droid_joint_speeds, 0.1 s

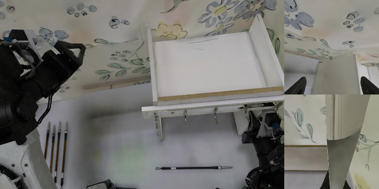R joints -21 33 9 12 -25 -4, 277 -257 181, 98 9 -19, 9 -100 -1, 10. L joints 18 81 117 -72 28 -30, 326 253 454, 83 -23 -51, 19 -74 64, 88. Camera 38 5 881, 40 14 -91, 5 -99 -13

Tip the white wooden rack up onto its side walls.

[-0.07, 0.16, -0.15, 0.00, -0.02, 0.02, 1.00, -0.01, 0.02, 0.00, -0.01, -0.04, 0.05, 0.05]
